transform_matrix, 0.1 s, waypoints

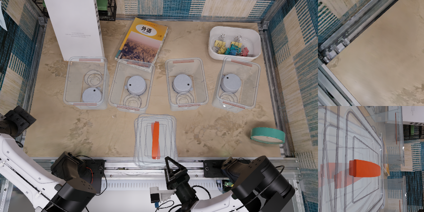R 10 -48 102, 81 51 -28, 32 0 95, 87. L 130 459 210, 27 31 -91, 76 -65 1, 87. Camera 1 3 877, 30 -2 -96, 0 -100 3
right matrix: -0.482 0.323 0.815 0.010 0.861 -0.001 0.509 -0.048 0.165 0.946 -0.278 0.102; gripper: 0.087
left matrix: 0.590 0.761 0.271 0.130 0.696 -0.649 0.308 0.459 0.410 0.007 -0.912 0.210; gripper: 0.087

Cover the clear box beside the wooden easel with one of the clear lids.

right matrix: -0.487 0.332 0.808 0.012 0.854 -0.014 0.521 -0.045 0.185 0.943 -0.277 0.104; gripper: 0.089
left matrix: 0.590 0.760 0.274 0.130 0.693 -0.650 0.310 0.459 0.414 0.007 -0.910 0.210; gripper: 0.086
